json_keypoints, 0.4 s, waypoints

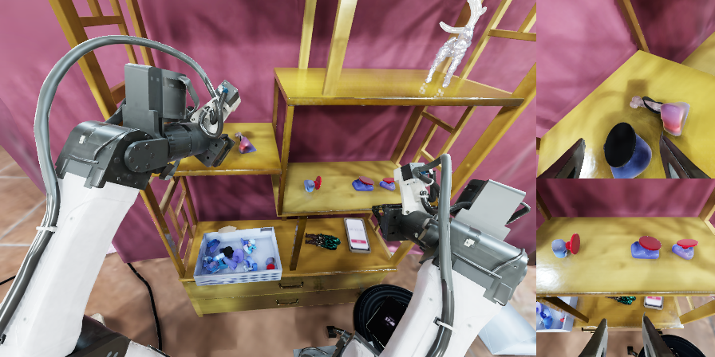R 216 -298 380, 88 0 -47, 1 -100 1, 29. L 346 68 504, 86 -36 -36, -49 -74 -46, 65. Camera -86 1 724, 77 -8 -63, -8 -100 3
{"right": {"points": [110.3, -298.3, 436.7, 216.0, -273.8, 379.9, 216.3, -322.5, 380.4]}, "left": {"points": [242.6, 111.1, 547.4, 325.1, 37.0, 484.7, 367.3, 99.8, 524.2]}}

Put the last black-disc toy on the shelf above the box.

{"right": {"points": [110.4, -298.1, 436.8, 216.0, -273.3, 380.0, 216.4, -322.6, 380.5]}, "left": {"points": [245.4, 110.3, 545.3, 328.6, 37.9, 481.3, 370.4, 101.7, 521.8]}}
